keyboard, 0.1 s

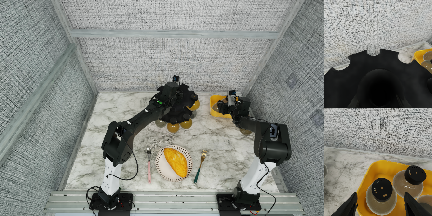R 398 754 657, -16 42 90, 99 0 17, 68. L 82 636 640, 32 40 86, 94 0 -35, 38. Camera 888, 0 77 63, 100 0 0

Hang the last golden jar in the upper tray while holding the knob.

L> q2 x6
